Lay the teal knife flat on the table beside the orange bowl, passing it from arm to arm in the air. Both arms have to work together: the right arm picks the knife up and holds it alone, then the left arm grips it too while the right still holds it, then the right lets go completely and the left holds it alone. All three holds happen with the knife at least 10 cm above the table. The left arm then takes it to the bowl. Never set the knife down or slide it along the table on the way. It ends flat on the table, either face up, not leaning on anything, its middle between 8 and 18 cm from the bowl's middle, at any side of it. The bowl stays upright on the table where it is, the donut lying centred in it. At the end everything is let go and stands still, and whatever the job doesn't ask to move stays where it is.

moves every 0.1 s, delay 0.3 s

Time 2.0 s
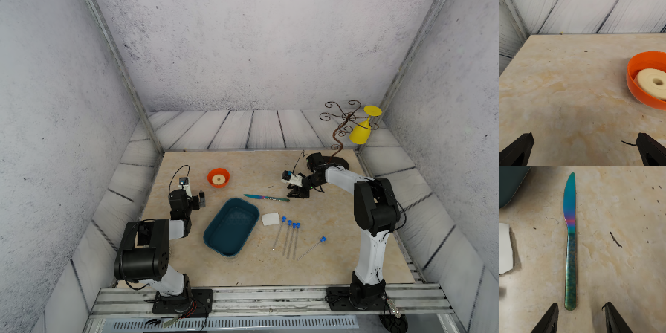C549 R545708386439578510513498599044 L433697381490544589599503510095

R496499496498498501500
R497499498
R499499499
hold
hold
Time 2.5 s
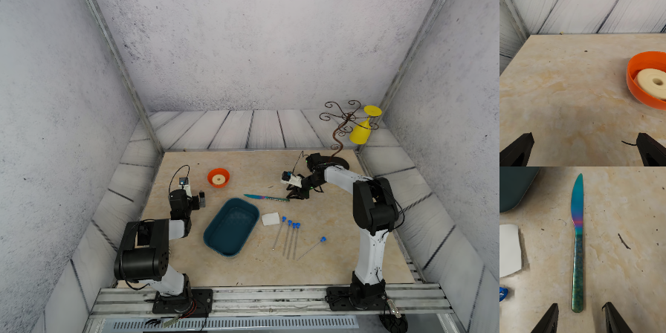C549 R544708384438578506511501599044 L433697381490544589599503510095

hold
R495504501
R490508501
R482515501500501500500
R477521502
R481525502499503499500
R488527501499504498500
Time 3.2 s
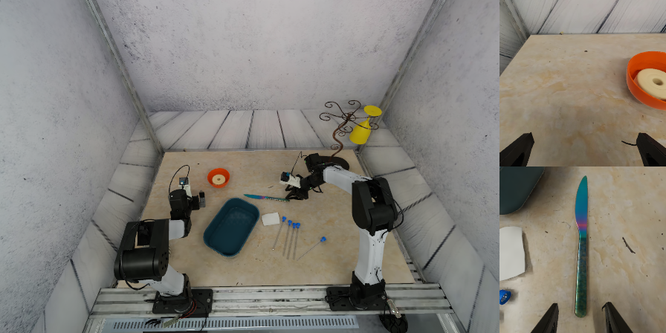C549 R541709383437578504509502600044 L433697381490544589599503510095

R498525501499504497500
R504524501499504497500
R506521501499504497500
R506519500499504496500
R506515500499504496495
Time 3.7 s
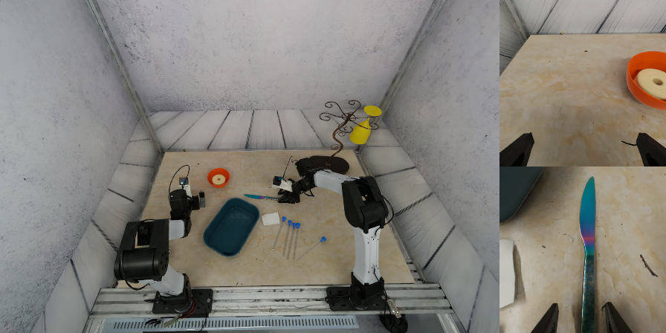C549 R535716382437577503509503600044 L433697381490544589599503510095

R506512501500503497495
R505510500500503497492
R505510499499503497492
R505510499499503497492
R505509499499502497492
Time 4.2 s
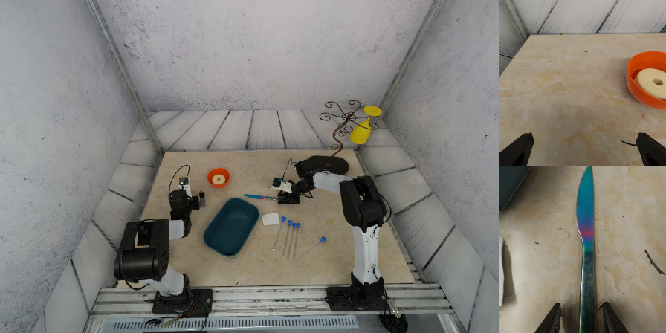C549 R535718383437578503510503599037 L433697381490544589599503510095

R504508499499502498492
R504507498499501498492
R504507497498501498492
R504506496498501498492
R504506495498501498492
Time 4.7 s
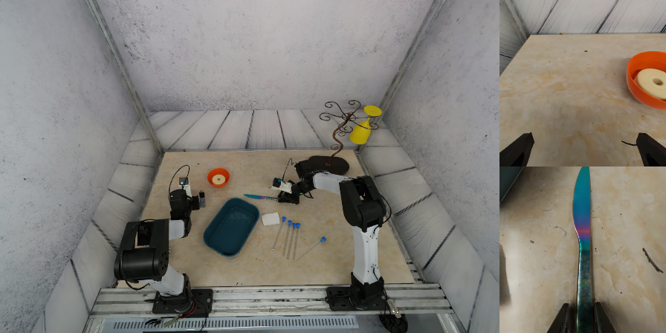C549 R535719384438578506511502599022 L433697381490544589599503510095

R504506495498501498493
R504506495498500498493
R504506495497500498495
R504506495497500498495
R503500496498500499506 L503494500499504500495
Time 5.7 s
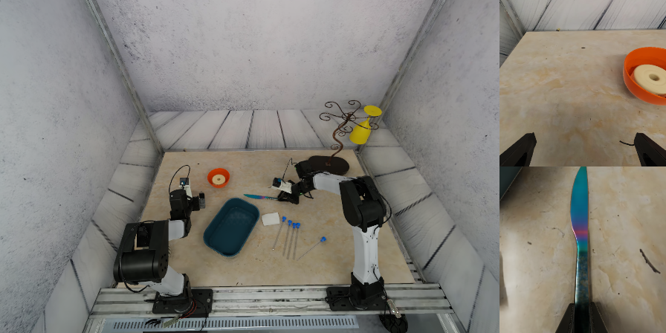C549 R535719384437578506512502599014 L435696380495547588600501505088

R492417504503493506500 L566462494485556502492
R487397511507491506500 L577481487482560504492
R485393512509489506500 L584501483480561506492
R485400505507488504500 L588511480480562507492
R489422496504489503500 L586508478484561508492
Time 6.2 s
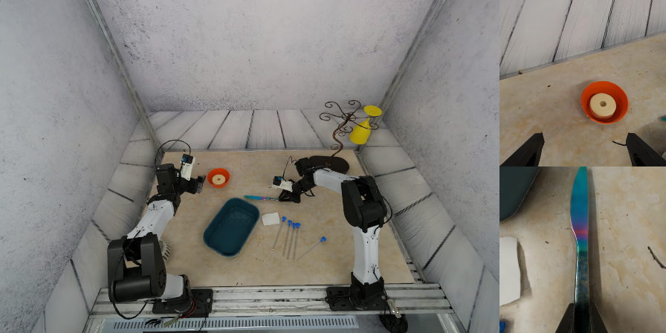C549 R535710383439579499509508599015 L448669387536549579590505457073

R490444491502489502500 L580502477488560509492
R492471489499492502500 L568499475490554508492
R494484491499494502500 L558499473491548507492
R494485495501496504500 L540502471491537505492
R493480500505496505500 L527502472491528503492
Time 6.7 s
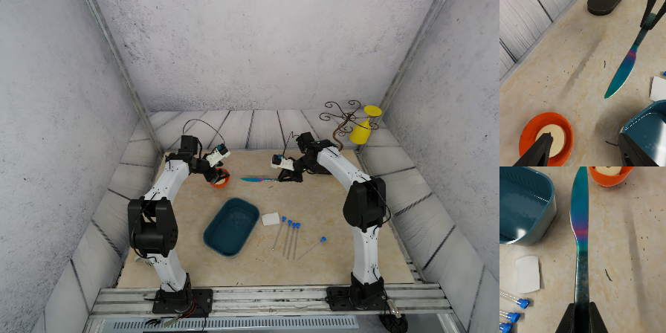C549 R533685387439580498500503600015 L481669391568567531537505407058

R491477503506497506500 L513502473491517501492
R491477504506497506500 L506500478492510499495
R491478503506497506500 L502500481492506498500
R492481502505498506500 L503498487494504497500
R495488500503498504500 L504498490495503497500
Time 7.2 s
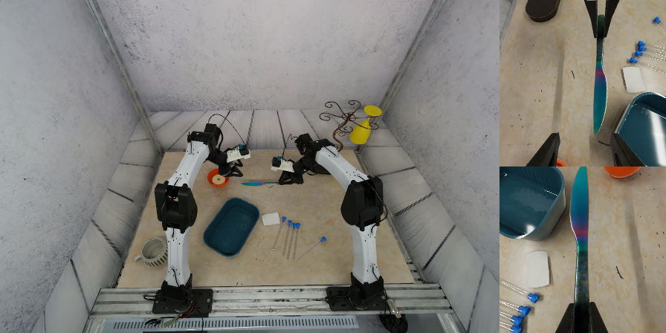C549 R534686385441581495499506600015 L492669387568573506505503400045

R497490500502499503500 L504499492495502496500
R498491501502500502500 L503499494496502497500
R499492501 L503499496498501497500
R500493501 L501499498
R500493501
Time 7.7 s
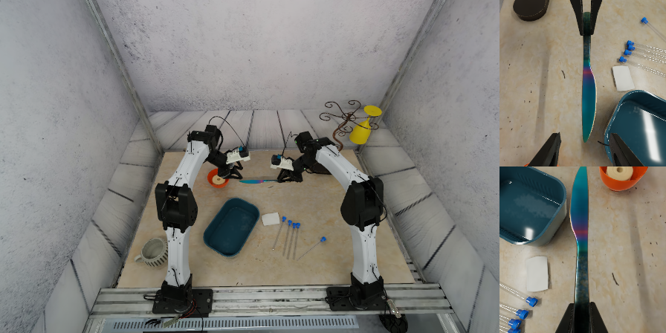C549 R532684385438578495496504600015 L493669384569572501503499400045

R500494501
R500496501
hold
L499498501
L499497501
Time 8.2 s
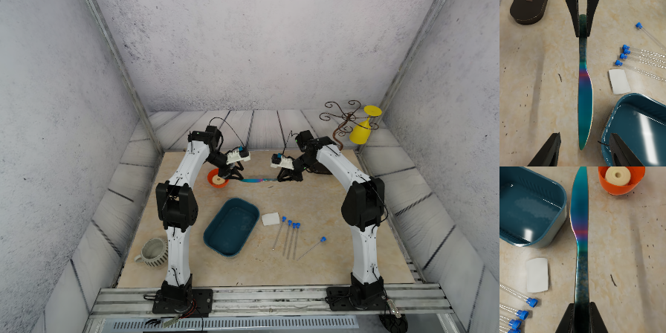C549 R531682385437578496496502600015 L493669384571571499502497400045

L499496501
L499496500
L499496500
L499496500
L499496500
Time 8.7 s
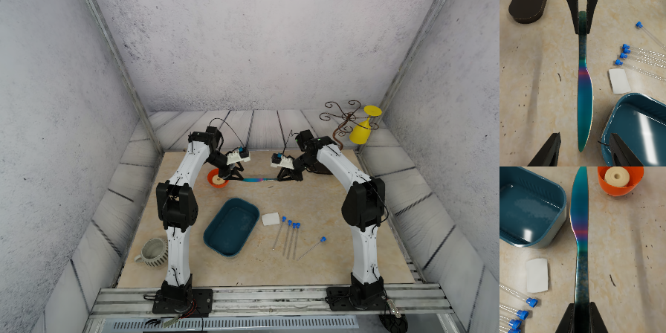C549 R531681385437578496496502600015 L493670384571571499502497400045

L499497500
L499497500
hold
hold
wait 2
L505504500
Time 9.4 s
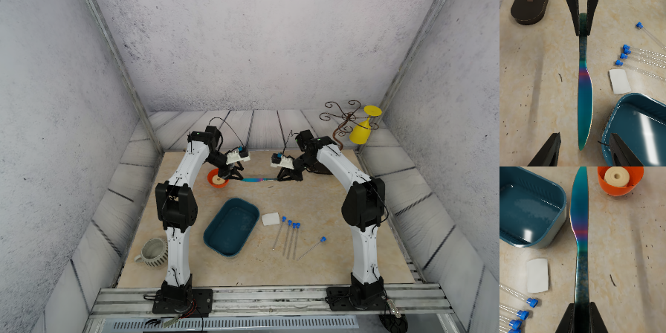C549 R531681385437578496497502600015 L493669384571571500502498400045

L510509500
L517516499
L523522499
L526523500500501501500
L524521503
L518518505
L513519504
L510518504
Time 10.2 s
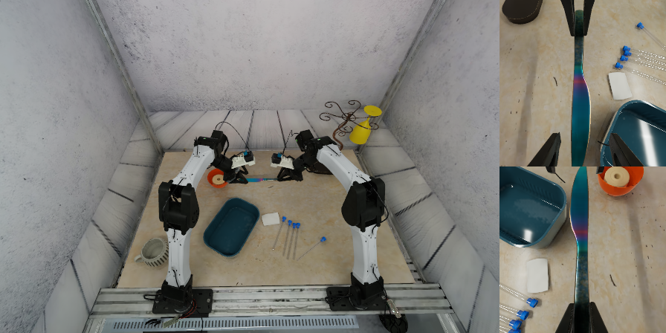C549 R531681385437578496497502600015 L500674383571570499501497400045

L509517503
L508513502500500502494
L506511501500500502494
L504509501500500502488
L503509501499500502488
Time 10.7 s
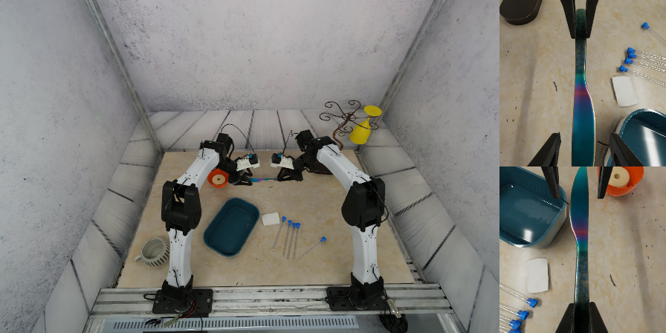C549 R531681385437578496497502600015 L503678383571570500502498400042

L503510500499500502488
L503510500499500502488
L502509500499500502488
L502508500499500501488
L501508500499500501494
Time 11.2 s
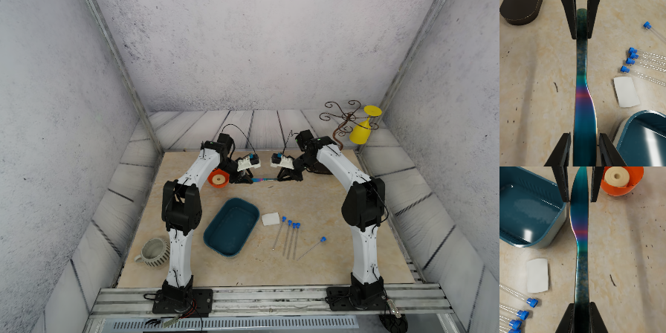C549 R531681385437578496497502600015 L503679384571570500502498400022

L501507500499500501494
L501507499499500501494
L501506499499500501504
L500506499
R498499499 L499504499
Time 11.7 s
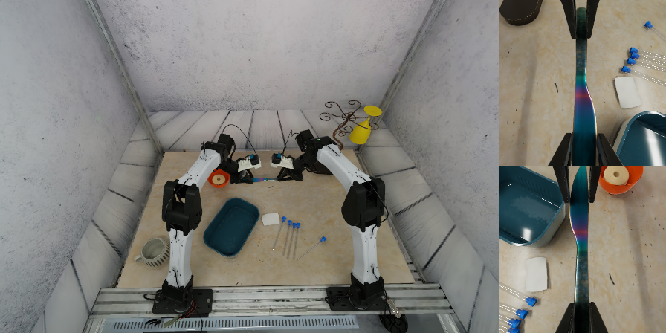C549 R532682385438578497497502600015 L504679384571570500502499400021

R498499499 L499504499
R498499499 L499504499
R498499499 L499504500
R498499499 L499504500
R498499499 L500503500
R498499499 L500503500
R498499499 L500503500
R498499499 L499503500
R498499499 L500503500
R498499499 L500503500
R498499499 L500502500
R498499499 L500502500
R498499499
R498498499
R498498499
R498497499500499502529
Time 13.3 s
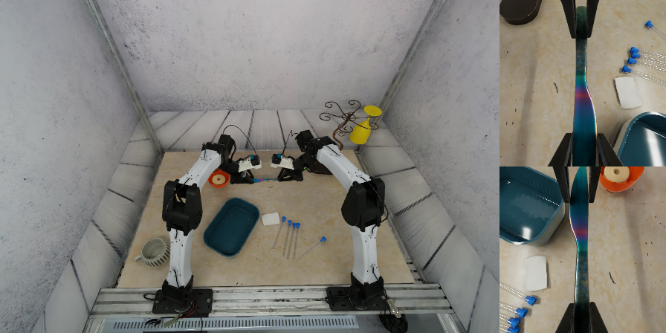C549 R532682385439579497497502600015 L504680384571570500502499400021

R498496499500499502529
R506494501501500498518 L500497500
R515494504503501494500 L500485501502500496500
R529489501502504492500 L494479504503498495500
R542486496501506490500 L488479505503496495500
R553486488501509490500 L471480509503491495500
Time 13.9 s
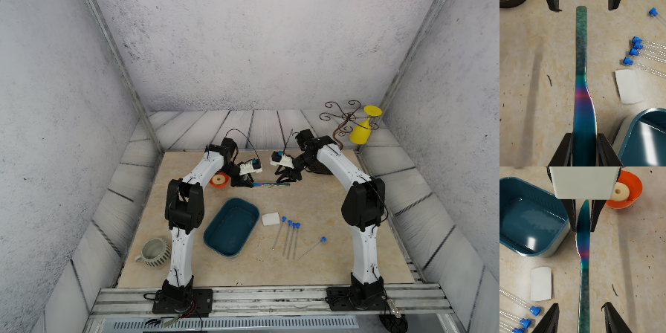C549 R528677385431572494495502600043 L504686383567574498502495400021

R561484483503512490500 L455480512504486495500
R554490481503511490500 L437478518505481496500
R542497487503509489500 L427476523507478496500
R528507497502506489500 L421479526507476496500
R521515501501505489500 L419484525506475497500
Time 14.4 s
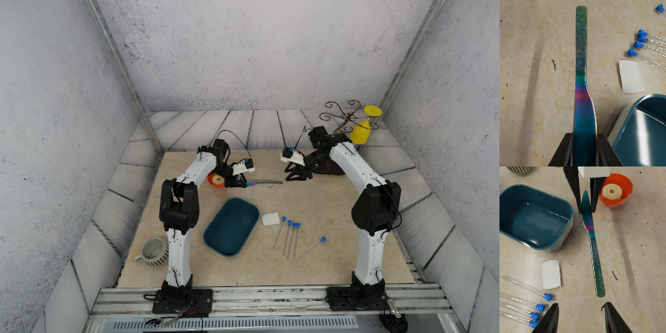C549 R541668379430572499504504600043 L491687385567574504515492401021

R519516503500504489500 L420489525506475498500
R519515503501504489500 L420491525506475499500
R519513504502504489500 L420492525507475499500
R519512504502504489500 L418493526507475500500
R518511504502504489500 L418501525506475501500
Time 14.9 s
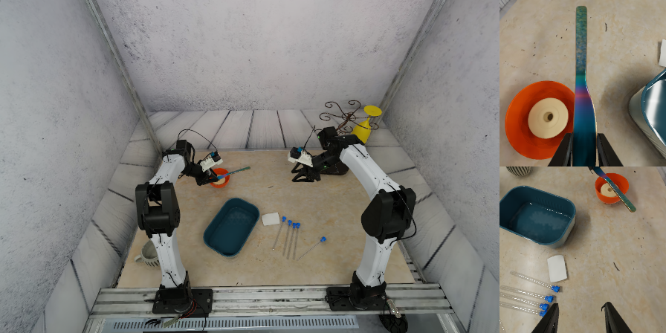C549 R543667377430571501506504600043 L457687394562573528548492413021

R516509504502503490500 L419511526505476501500
R512507502502502492500 L438530523503482501500
R509506502501501493500 L455545520502487502500
R506505501501501495500 L476545515503493502500
R503503501 L489542511504497503500
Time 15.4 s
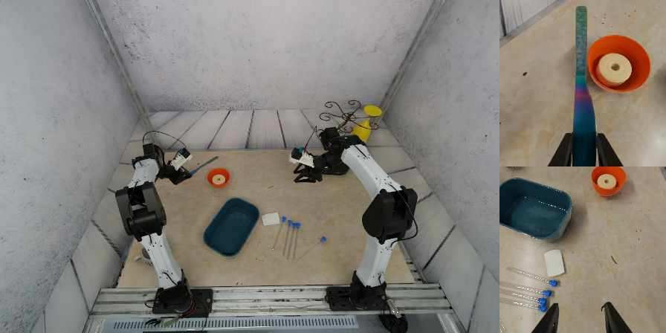C549 R547669378434575504509503600043 L425691400549573548574494433021

L494532510505499503500
L494524511505499503500
L494518511505500504500
L495515510503500504500
L496513508502500504500
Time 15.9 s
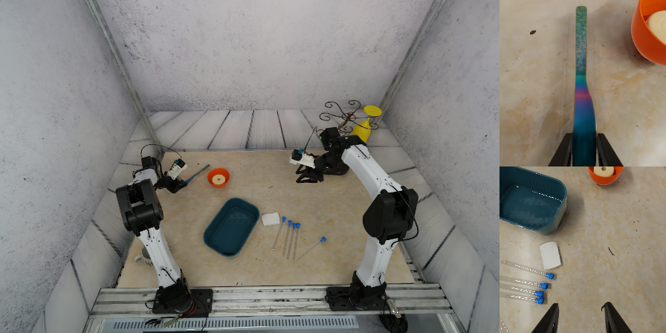C549 R549670379438578505510501599043 L420709401545575549578493438021

L498512507501500504500
L498507506501500503500
L498505504
L497505503
L497505503
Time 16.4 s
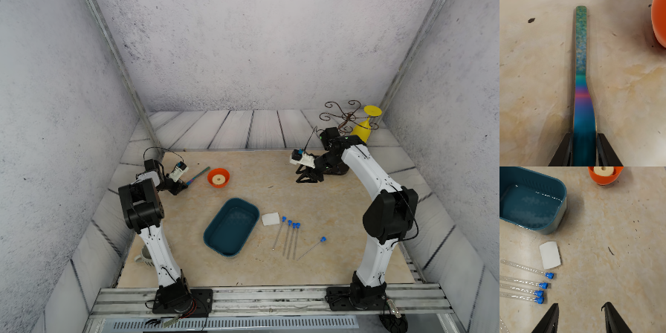C549 R549670379438578505510501599043 L420714403543576549578496438021

L497505502
L497505502
L497505502
L497504501
L498504500
L498503499
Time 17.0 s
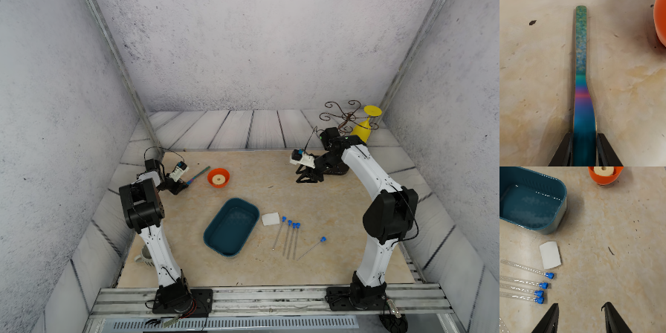C549 R549670379438578505510501599043 L420714403543575550578497438021

L498502499
L498502499
L499502499
L499501498
hold
hold
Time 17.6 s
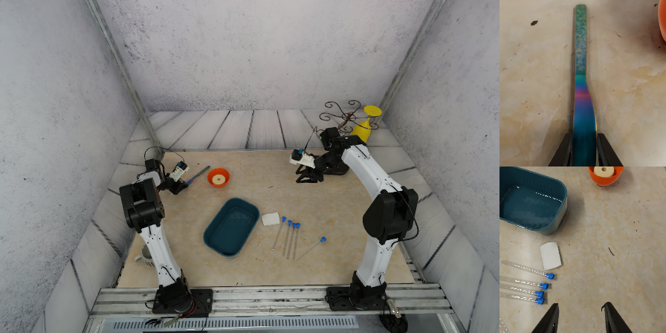C549 R548670379437578505510502599043 L419714404542575550578498438021

L500500499500500500523
L500499499500500500523
L502492499501501499515
L502485501
L501470499
L499455498
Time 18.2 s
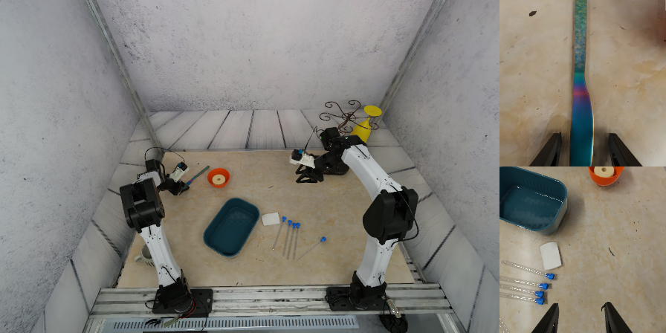C549 R548670379437578505510502599043 L419716403540577549579498438043

L496442495504502499500
L493431494506502499500
L491432494508502499500
L492442494508502499500
L498458495507502498500
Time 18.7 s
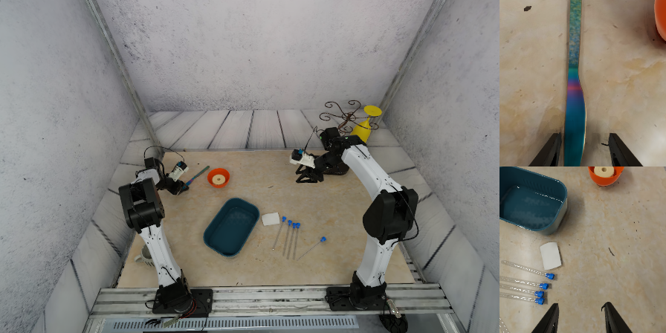C549 R548670379437578505510502599043 L418710400541580544579494439043

L502469498507503498500
L504472501507503498500
L503472504508503498500
L503471505509502498500
L502471506509502499500
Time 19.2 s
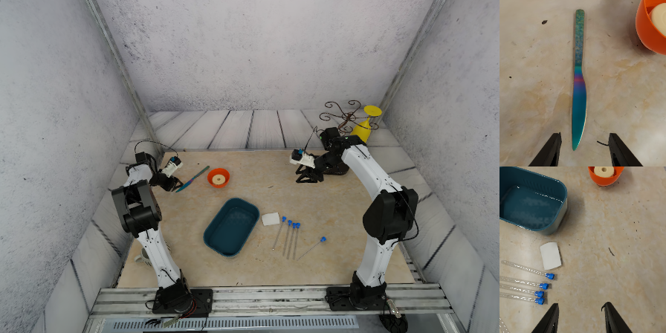C549 R548670379437578505510502599043 L415702398540580544579494439043

L502472506509502499500
L502478506507502499500
L501489505505501499500
L501498503
L500503500
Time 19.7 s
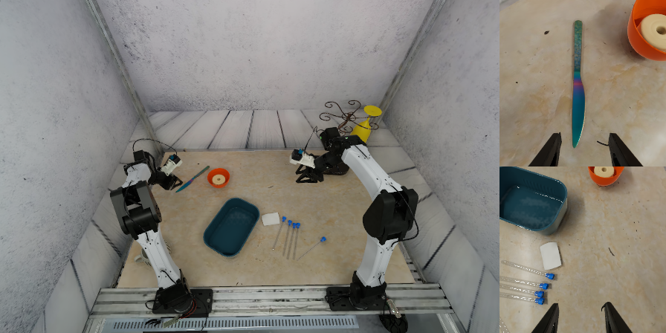C549 R548670379437578505510502600043 L416696398541577548578497438043

L500504499
L500505498
L500505498
L500505498
L500504498
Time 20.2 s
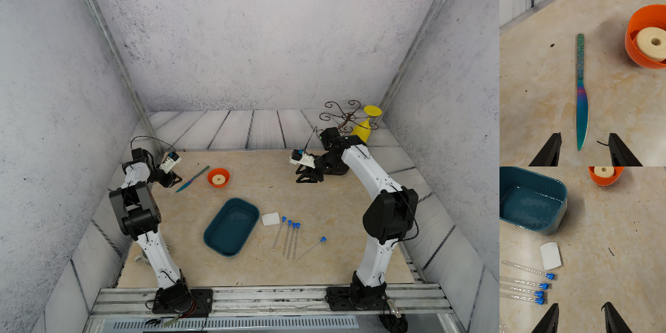C549 R548670379437578505510502600043 L416694400542576550578499437043

L500503498
L500503499
L500502499
hold
hold
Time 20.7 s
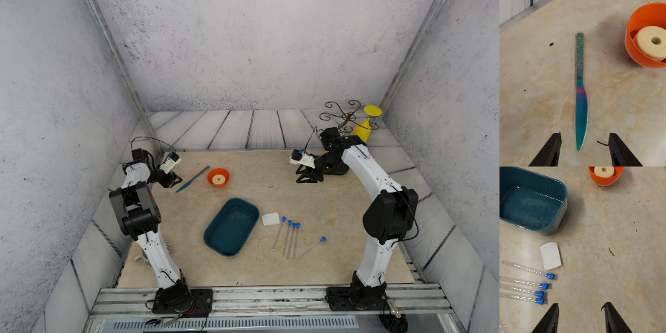C549 R548670379437578505510502600043 L416695399542576550578498437043

hold
hold
hold
hold
hold
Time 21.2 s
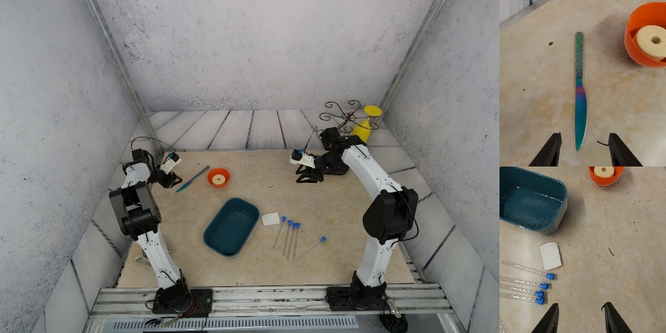C549 R548670379437578505510502600043 L416695399542576550578498437043

hold
hold
hold
hold
hold
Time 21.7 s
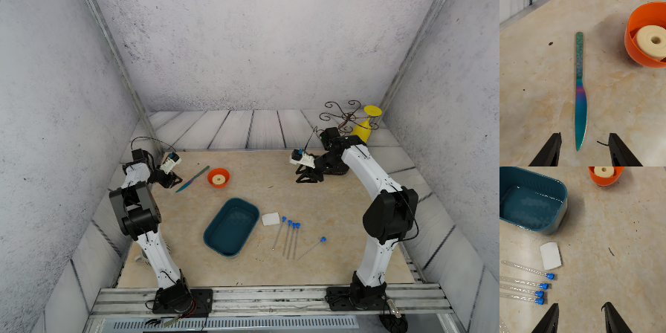C549 R548670379437578505510502600043 L416695399542576550578498437043

done
